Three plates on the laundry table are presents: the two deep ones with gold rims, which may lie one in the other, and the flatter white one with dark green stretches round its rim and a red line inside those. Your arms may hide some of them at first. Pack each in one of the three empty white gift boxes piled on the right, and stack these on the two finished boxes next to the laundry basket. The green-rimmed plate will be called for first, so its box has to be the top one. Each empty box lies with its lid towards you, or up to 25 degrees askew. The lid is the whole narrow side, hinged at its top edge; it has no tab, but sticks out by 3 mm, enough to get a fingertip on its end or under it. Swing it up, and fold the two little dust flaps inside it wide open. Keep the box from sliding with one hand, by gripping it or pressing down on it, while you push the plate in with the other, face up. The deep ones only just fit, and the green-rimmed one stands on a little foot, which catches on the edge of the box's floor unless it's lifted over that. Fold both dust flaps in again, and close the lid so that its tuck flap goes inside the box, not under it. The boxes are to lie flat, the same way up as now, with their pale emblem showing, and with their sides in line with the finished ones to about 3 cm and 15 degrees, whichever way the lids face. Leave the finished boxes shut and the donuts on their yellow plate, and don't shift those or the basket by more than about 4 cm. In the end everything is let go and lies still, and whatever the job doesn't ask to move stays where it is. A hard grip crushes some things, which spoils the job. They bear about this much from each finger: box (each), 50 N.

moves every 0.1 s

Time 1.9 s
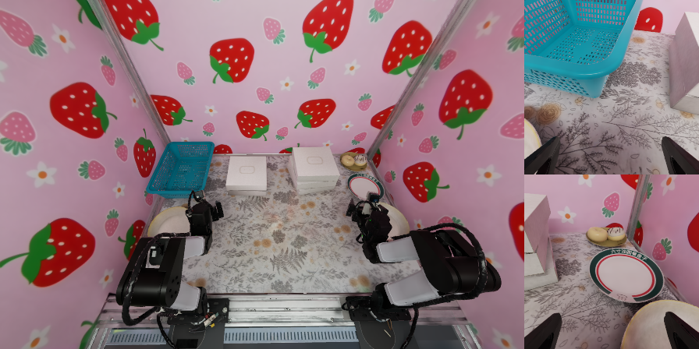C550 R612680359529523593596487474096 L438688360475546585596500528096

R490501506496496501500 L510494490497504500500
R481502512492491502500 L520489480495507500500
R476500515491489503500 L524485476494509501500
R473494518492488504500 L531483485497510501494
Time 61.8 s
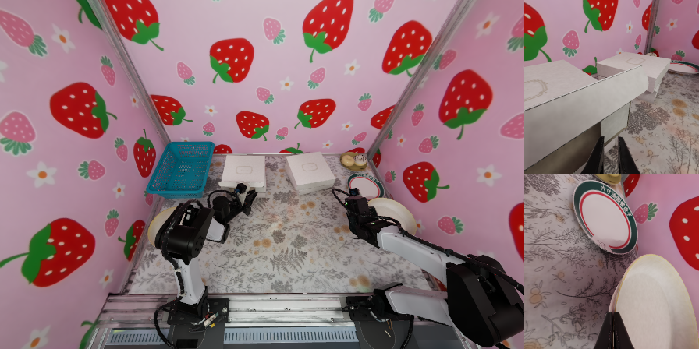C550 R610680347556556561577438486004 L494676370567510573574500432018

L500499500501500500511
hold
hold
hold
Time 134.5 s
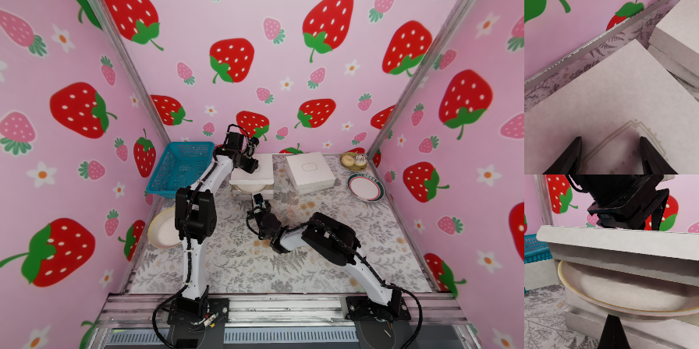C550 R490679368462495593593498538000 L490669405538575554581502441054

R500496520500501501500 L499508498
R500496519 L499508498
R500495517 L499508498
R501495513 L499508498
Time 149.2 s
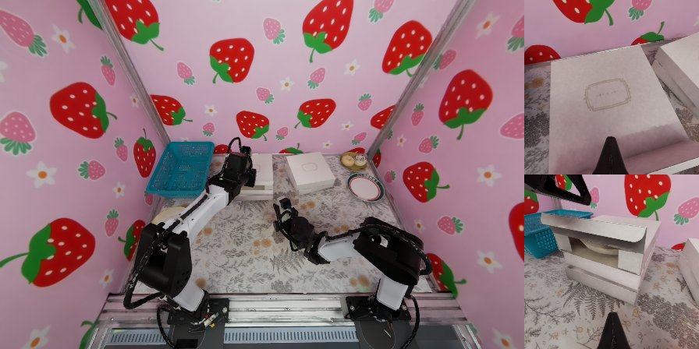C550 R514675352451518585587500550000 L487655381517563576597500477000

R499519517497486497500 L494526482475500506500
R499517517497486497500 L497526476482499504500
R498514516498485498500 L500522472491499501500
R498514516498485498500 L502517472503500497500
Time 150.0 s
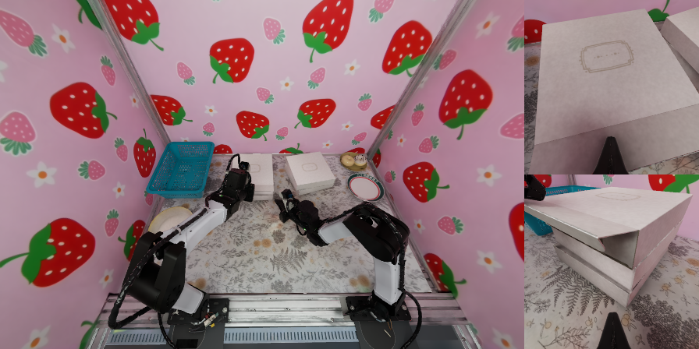C550 R516687365435527571574500567000 L485667371516562576598501479000

R501519515497486497500 L503505488508500497500
R503519516497487497500 L503504488512500496500
R503519516497487496500 L502507483517500495500
R503518517497488496500 L502507480522500494500
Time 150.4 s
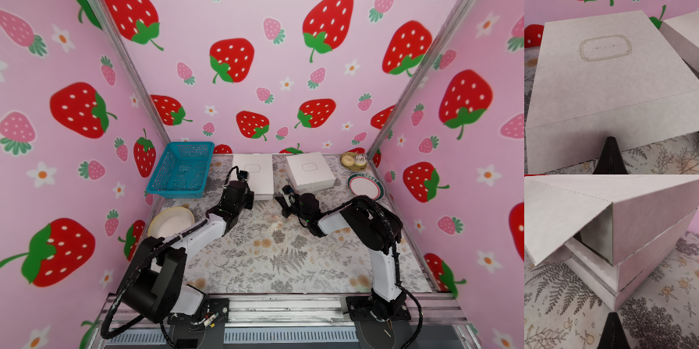C550 R518692372429530564567500574000 L485673367517554582598501479000

R504518517497488496500 L504497485527501493500
R503514510498491497500 L505487502526501492500
R503510503499494498500 L506483515522501493500
R501507497499496499500 L505489521516501495500
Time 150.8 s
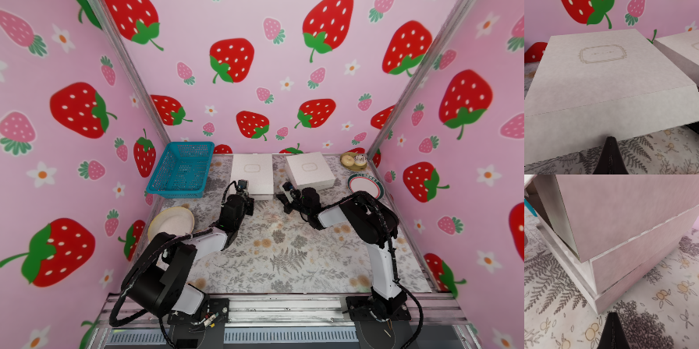C550 R519695376426533559562499578000 L486674367520536591598499479000

R500504497 L503499516510501497500
R500504498 L501500512507501498500
R501504498 L502499509506502499500
R501504499 L503498507505502499500
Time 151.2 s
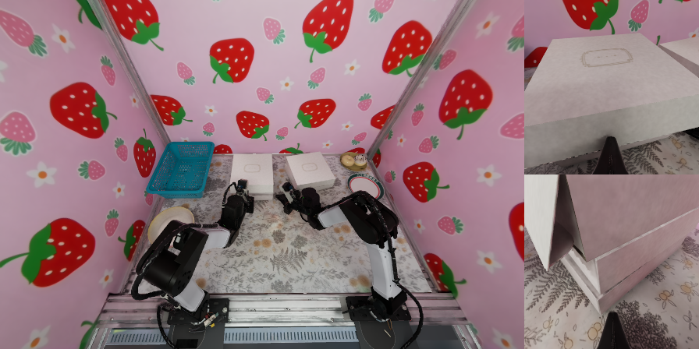C550 R519696375425533558561499579000 L485677371519531593598499480000

R501503499 L503499507504502500500
R501502500 L503500506503502500500
R502501501 L503501506
R502501501 L502502506501502500500
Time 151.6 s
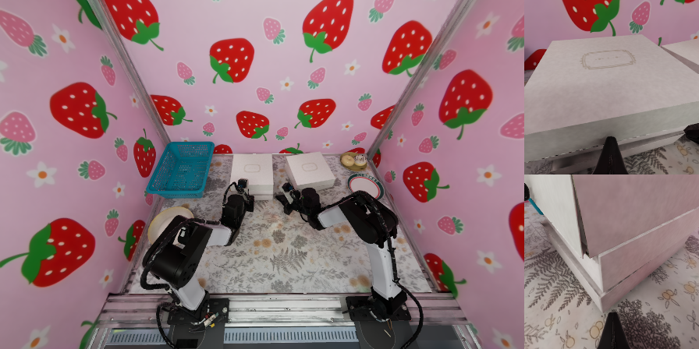C550 R519696375425533557560499580000 L485677373519530594598500480000

R502501501 L502501504
L502500502
L503500500
L503500500
L502500500
L502500499
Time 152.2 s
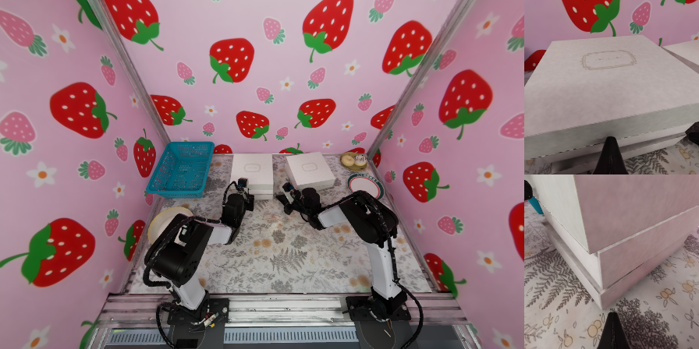C550 R519696375425533557560500580000 L485678374519529594598500480000

L502500499
L502500499
L502500499
L502500499
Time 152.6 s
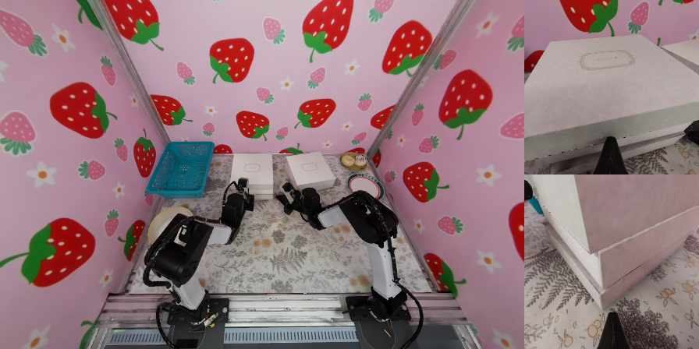C550 R519696375425533557560500580000 L486677374520529593598500479000

hold
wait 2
R496501503 L500499493
R493502506 L499498487499499501500
R489501509 L499495481
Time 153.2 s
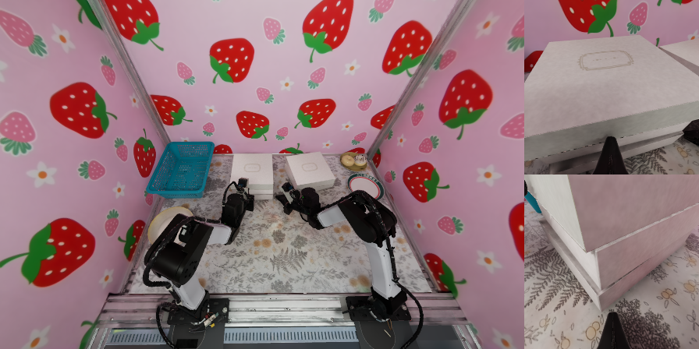C550 R518697376425533557560500580000 L486677374521529593598500478000

R487499509500501500500 L498493476
R487498510 L498494480499500500500
R486499509 L497500486
R485500509 L496506491497499501500
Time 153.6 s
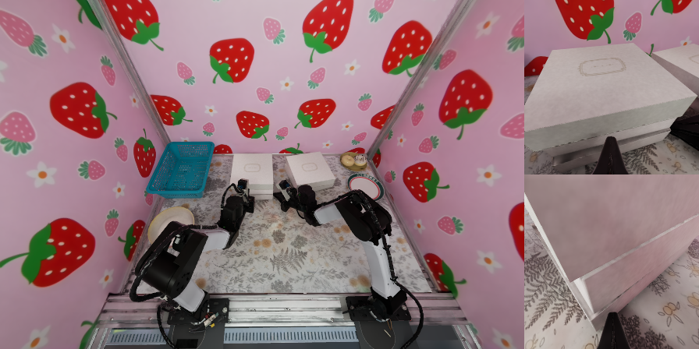C550 R515697380425533557560499580000 L486673370522527594597500477000

R486501508 L496508491496499501500
R485500509 L496508492497499501500
R484499508 L496508492497499501500
R483498507 L497505494
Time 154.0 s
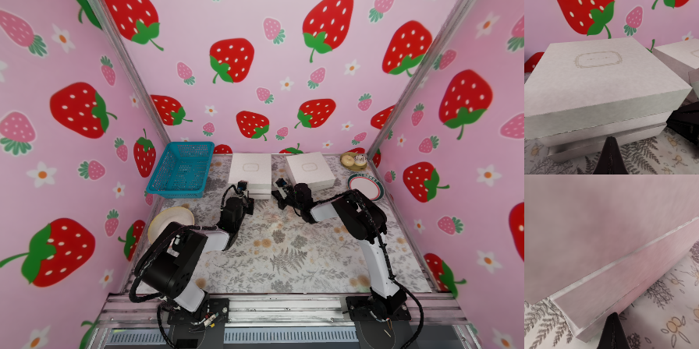C550 R512698383426534558561499579000 L486675369521529593597500478000

R484497505 L498501496
R485497504 L500499498
R486496504
R487496505
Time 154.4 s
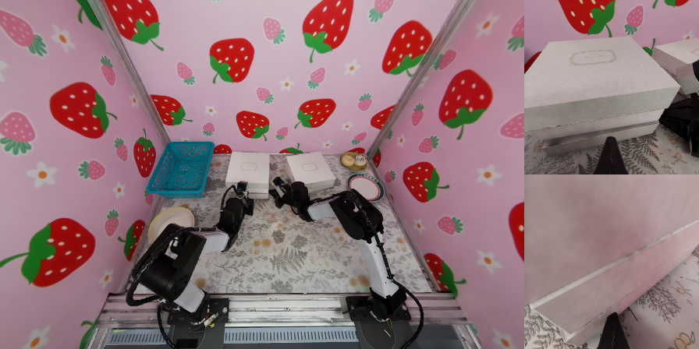C550 R509698385426534558561499579000 L485675368521529593598501478000

R487496505
R488495504
R490496502
R491495500
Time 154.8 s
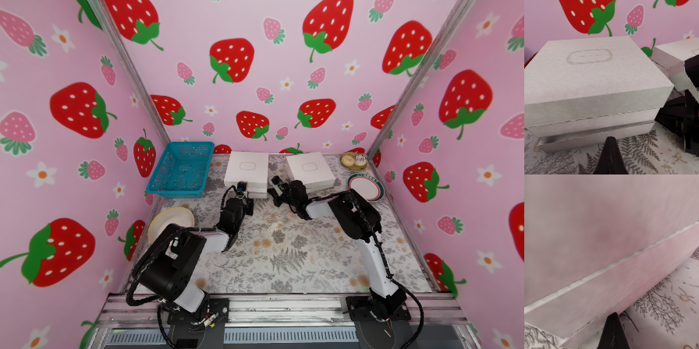C550 R508698386426534558561499579000 L485675368521529593598500478000

R493496499
R493496499
R493496499
R493496499
R494496499
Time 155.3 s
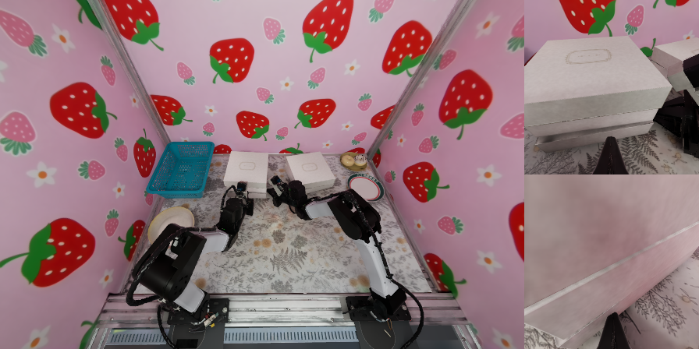C550 R507698386426534558562499579000 L485675368521529593598500478000

R495496499
R497497500
R499497501
R499497501
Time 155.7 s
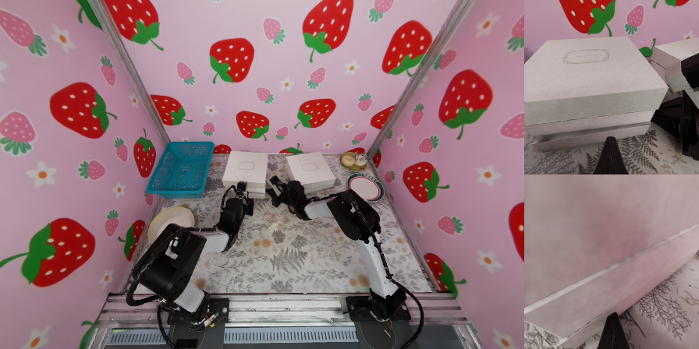C550 R506698386426534558562500579000 L485675368521529593598500478000

R500497501
R500497501
R500498501
R500498501
R500498501
R500498501
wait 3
R507493492501499501500 L500502500499500500500
R514486485 L501504499498501500500
R520485480 L503504484496504501514
R521479480501500500500 L506505469495508502508
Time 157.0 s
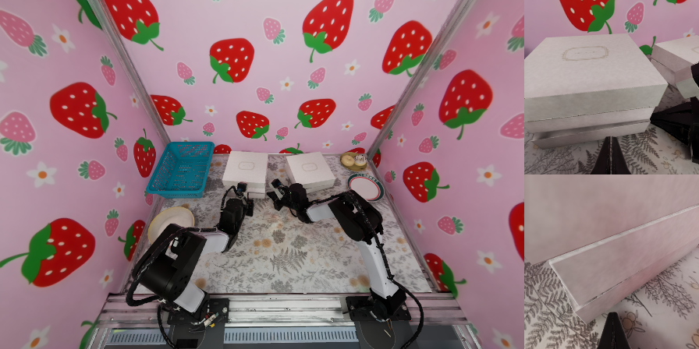C550 R508699381426536556560501580000 L485677366521532592597500477006

R520472486503502501500 L507503459494510503505
R525469483502505500514 L518488478497511501504
R530470477500507498514 L527480499498511501507
R535470473498510497510 L534479513498511502500
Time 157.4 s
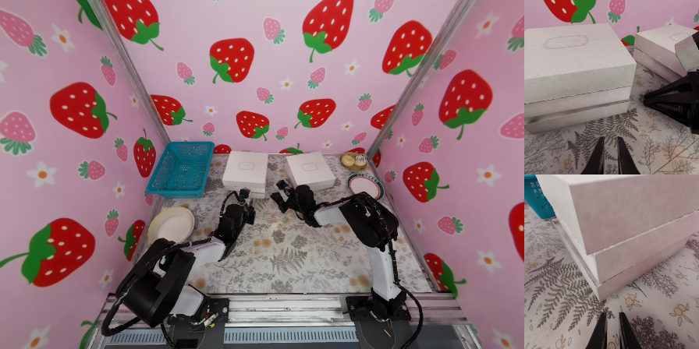C550 R514691374426536558562500579013 L490675359530535589595500468013

R527476482498509497500 L528480514499509502500
R533485486496509497514 L529485516499509502507
R541496488494509496514 L531490517498509503507
R550501483492510495508 L537487522499511502500
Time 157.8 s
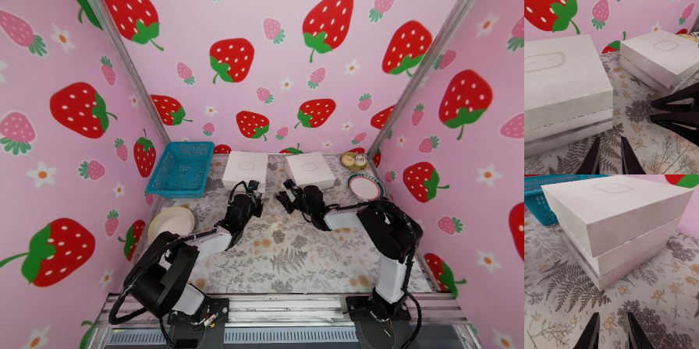C550 R522684370430537561566500575026 L500671365536537586592500461019

R542500489494509496500 L530485517500509501500
R542498493495509496514 L529486517500509501508
R544501494494508496514 L532488518500510502508
R554505492493510495507 L539488523499511502500
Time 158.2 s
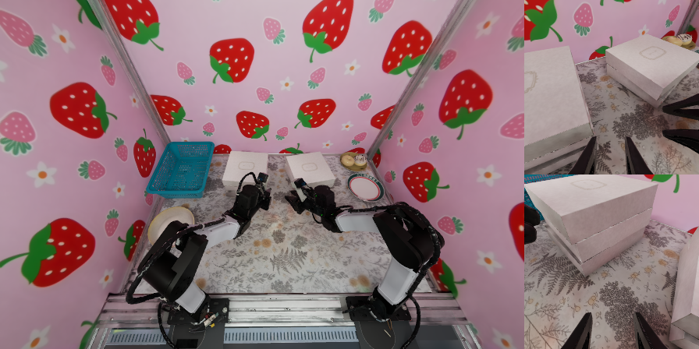C550 R534682369437540566573501569040 L509669371543537582589499454027

R543504492494508496500 L530489517500509502500
R540505491494506496514 L529489516500509502507
R541506492494506496514 L531491517499510502507
R549508491493507495508 L538490523499511502500
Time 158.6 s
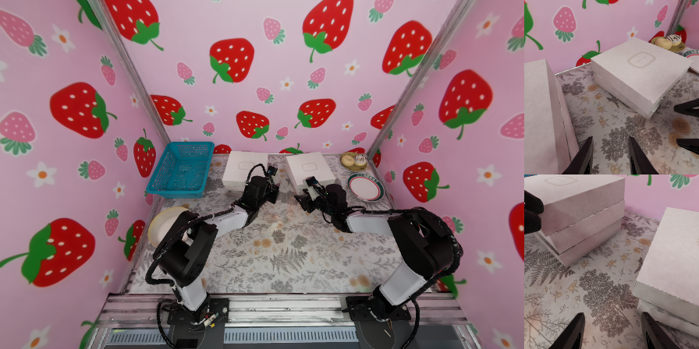C550 R546681370443543570578502562054 L518667377549539578585499447034

R540507491494506496500 L530490516500509502500
R538507491495505496514 L529491515500509502507
R539509491494505496514 L531492516499510502507
R546510491494506495507 L538490522500511502500
